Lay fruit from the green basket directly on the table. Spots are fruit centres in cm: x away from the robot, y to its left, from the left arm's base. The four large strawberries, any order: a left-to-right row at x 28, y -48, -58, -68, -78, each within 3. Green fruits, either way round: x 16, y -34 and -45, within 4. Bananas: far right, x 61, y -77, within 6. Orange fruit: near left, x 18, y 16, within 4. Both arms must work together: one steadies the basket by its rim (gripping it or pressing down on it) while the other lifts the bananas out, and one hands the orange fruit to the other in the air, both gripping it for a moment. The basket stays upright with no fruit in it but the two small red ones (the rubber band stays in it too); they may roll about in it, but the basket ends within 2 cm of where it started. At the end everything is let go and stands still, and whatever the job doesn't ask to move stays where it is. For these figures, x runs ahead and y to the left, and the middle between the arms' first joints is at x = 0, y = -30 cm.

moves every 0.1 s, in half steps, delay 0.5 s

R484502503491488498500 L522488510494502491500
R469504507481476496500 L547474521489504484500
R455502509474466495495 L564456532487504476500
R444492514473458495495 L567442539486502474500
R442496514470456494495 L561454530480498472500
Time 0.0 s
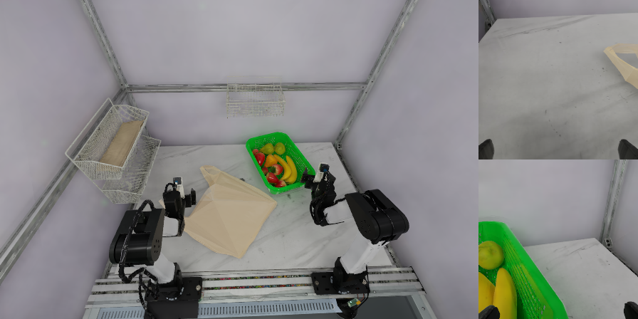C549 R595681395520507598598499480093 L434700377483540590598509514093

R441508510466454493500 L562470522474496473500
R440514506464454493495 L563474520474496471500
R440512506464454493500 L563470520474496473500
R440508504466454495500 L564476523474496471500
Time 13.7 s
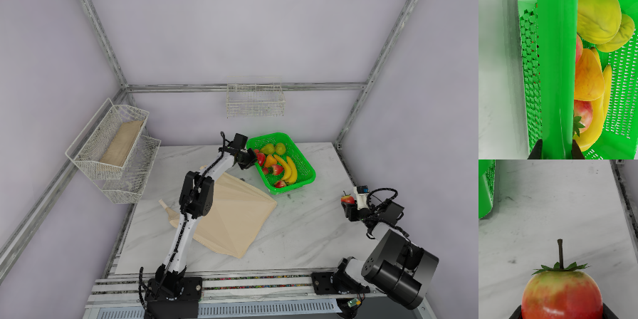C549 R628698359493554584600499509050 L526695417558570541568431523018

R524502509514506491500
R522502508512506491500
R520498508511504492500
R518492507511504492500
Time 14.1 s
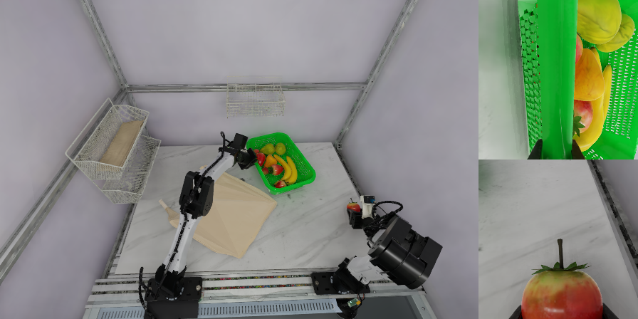C549 R635705356501550587600499500050 L526695417558570541568431523018

R516494507509504494500
R511498506507504494500
R509506504505504497500
R509506502505504497500
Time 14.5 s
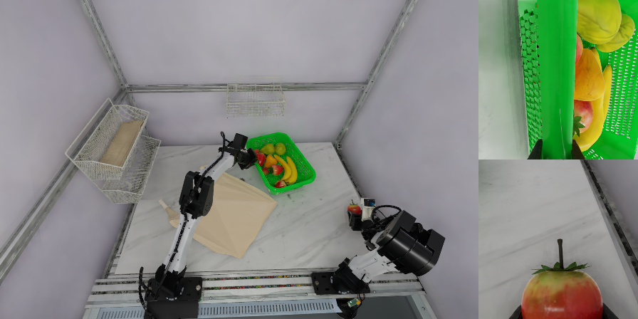C549 R637708356503548588600498498050 L526695417558570541568431523018

R509504502504504497523
R508504498502504500523
R508502498500504500514
R508498500
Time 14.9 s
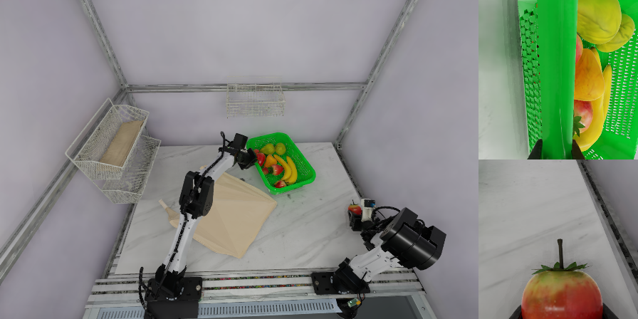C549 R638709357504545589600496498050 L526695417558570541568431523018

R506498501
R506498501
R506498501
R506498501
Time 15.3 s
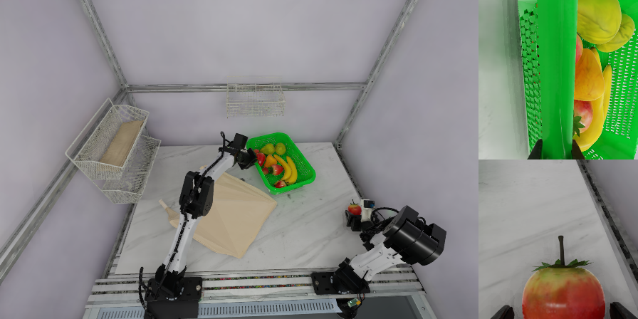C549 R638710357504545589600496498072 L526695417558570541568431523018

R504498501
R504500499
hold
hold
hold
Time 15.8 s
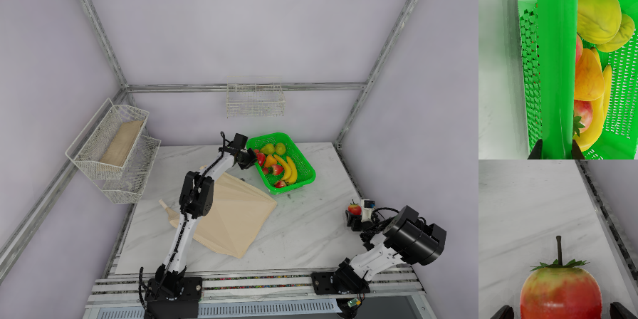C549 R638710357504544590600496498072 L526695417558570541568431523018

hold
R500486490
R496468480
R478438482494502501500
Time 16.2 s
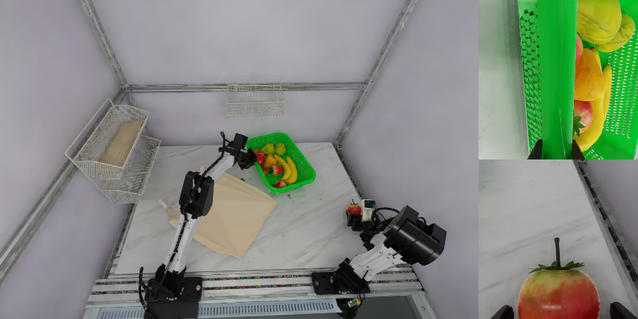C549 R639709357504544590600496497072 L526695417558570541568431523018

R455422489489502504500
R434440508480504510500
R427468523471506518500
R435490530464512522500
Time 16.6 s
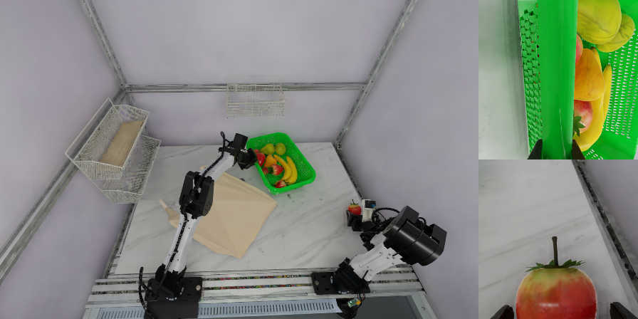C549 R639708356506544590600495496072 L526695417558570541568431523018

R447492529463518520500
R455480530468520515500
R458470533471522510500
R460466535473522508500
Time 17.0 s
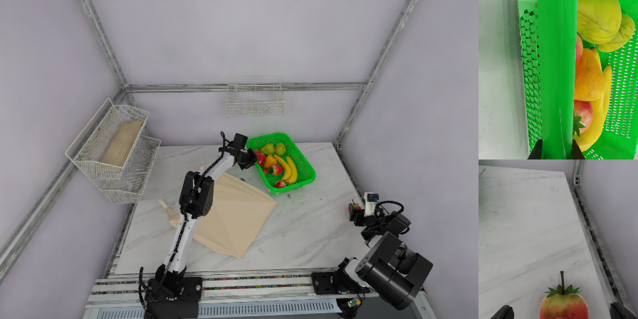C549 R631692359507543590599490497072 L526695417558570541568431523018

R458462535475522505500
R460466535475522505500
R458464533475520505500
R456464536477520505500
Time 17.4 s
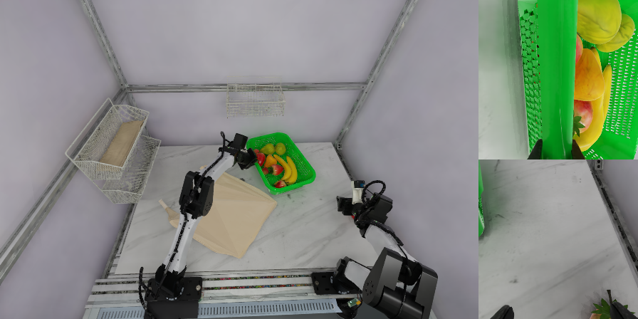C549 R621689365505557582600498495072 L526695417558570541568431523018

R452466536476518503500
R448472535476518503500
R448480535476518503500
R448486535476518503505
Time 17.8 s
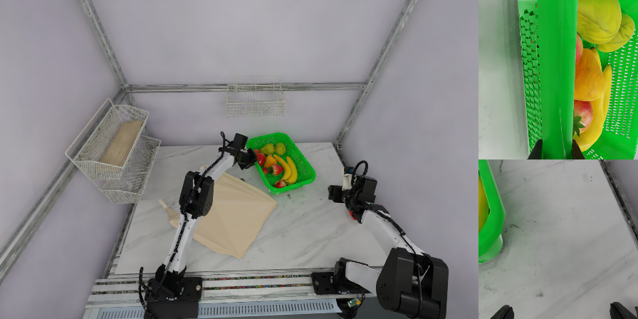C549 R612684372507565576600499491072 L526695417558570541568431523018

R446490536478516503505
R444492536478514503500
R442492537478514503500
R442492537478514503500
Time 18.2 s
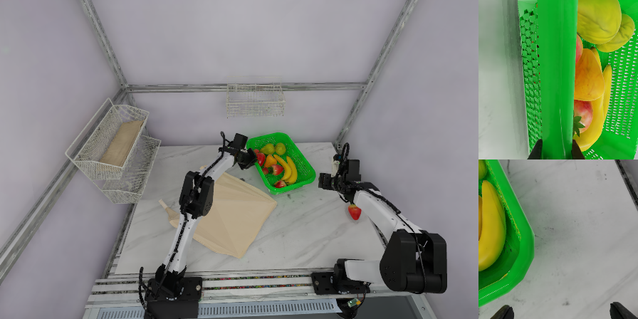C549 R601680382509574567599501486072 L526695417558570541568431523018

R442492535478514501500
R441496533476514501500
R441500531476512501500
R463500510480510500500
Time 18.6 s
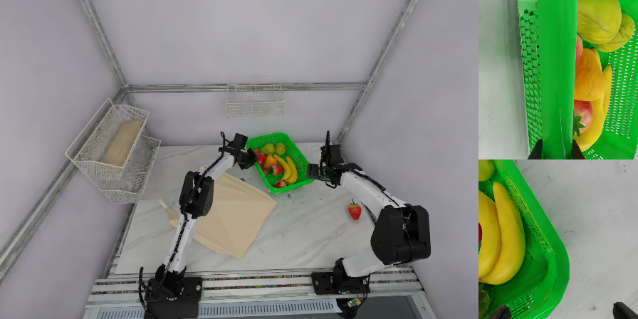C549 R592680389510580559598502481076 L526695417558570541568431523018

R473514499479510498500
R478520494479508498500
R473520506481506498500
R477514499485504497500
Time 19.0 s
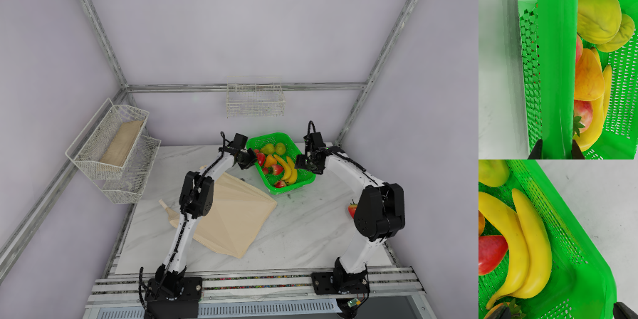C549 R581680399510586551597503476076 L526695417558570541568431523018

R484512491487502499500
R489510488489502498500
R488510492491502498500
R487512495491500498500
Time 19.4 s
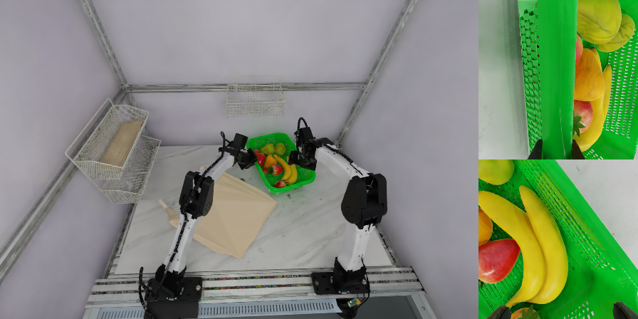C549 R576683404511590543596502471076 L526695417558570541568431523018

R484510493492500500500
R484506493492500500500
R485504495492498500500
R485504495492498500500
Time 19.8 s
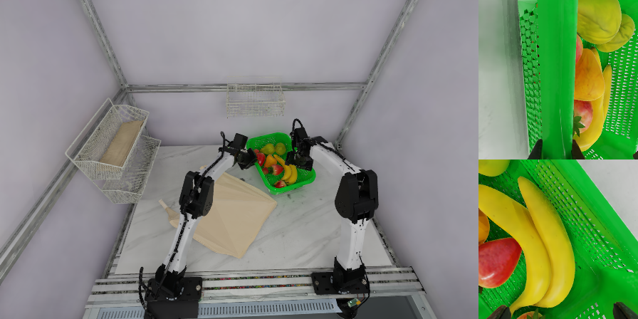C549 R574687405512592538595501468076 L526695417558570541568431523018

R486502491492498500500
R487498488494496499500
R487494486494496499500
R487492488496496499500
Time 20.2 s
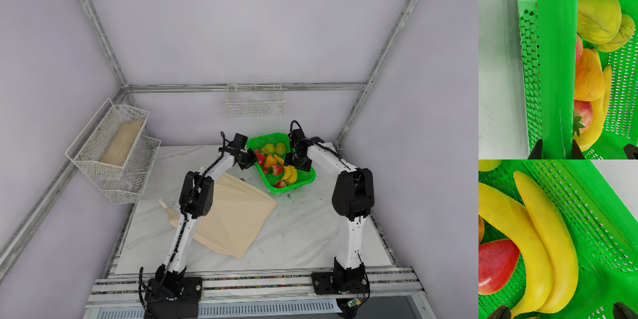C549 R574690406512593536594500467076 L526695417558570541568431523018

R487492488496496499500
R487492488496496499500
R490492490
R496496493
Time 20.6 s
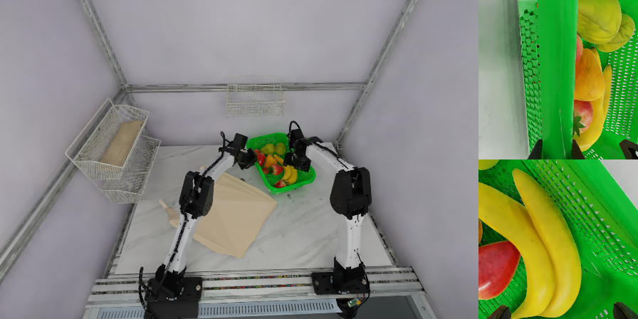C549 R573691406512593534594500466076 L526695417558570541568431523018

R501500494
hold
hold
hold
hold
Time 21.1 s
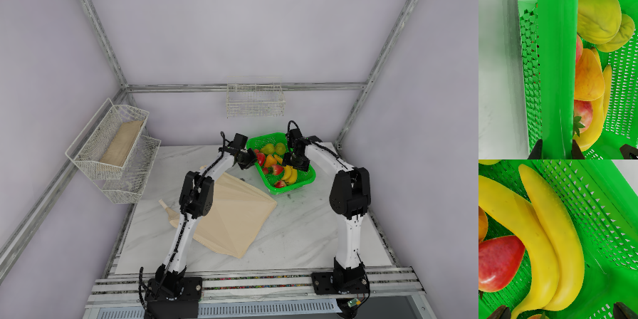C549 R572690405512593534595500468076 L526695417558570541568431523018

R503526504500500500505
R505554505498498500505
R508580509
R509596512
